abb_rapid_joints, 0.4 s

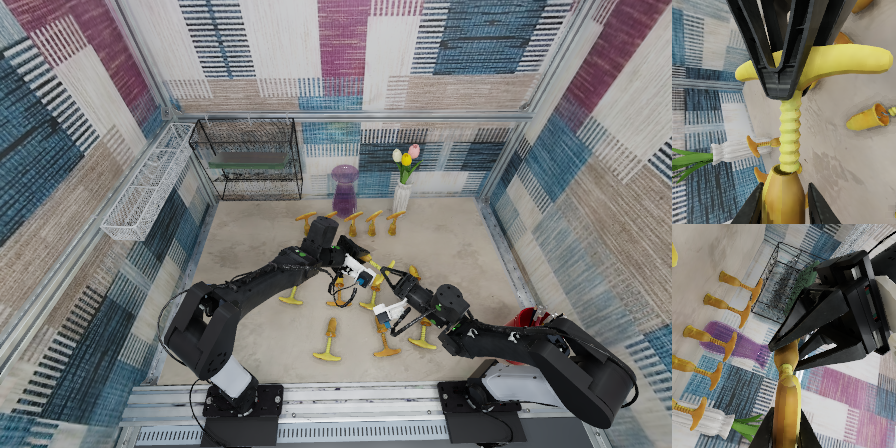R joints 36 74 12 61 -7 -114, 276 -75 192, 72 69 -2, -26 30 92, 12. L joints -36 92 63 -7 26 94, 327 -20 191, 32 -78 -53, -44 38 -82, 28. Camera -113 60 883, 63 0 -78, -1 -100 -1
T_ROB_R: MoveAbsJ [36.2,73.5,12.3,60.9,-7.4,-113.8], vmax, fine, tool0;
T_ROB_R: g_MoveTo 12.2;
T_ROB_L: MoveAbsJ [-35.6,91.6,62.5,-6.8,26.2,93.9], vmax, fine, tool0;
T_ROB_L: g_MoveTo 28.0;

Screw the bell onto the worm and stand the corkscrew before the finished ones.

T_ROB_R: MoveAbsJ [35.7,73.6,12.4,61.1,-8.9,-80.4], vmax, fine, tool0;
T_ROB_R: g_MoveTo 0.0;
T_ROB_L: MoveAbsJ [-37.5,91.7,62.5,-6.8,26.3,94.1], vmax, fine, tool0;
T_ROB_L: g_MoveTo 0.0;
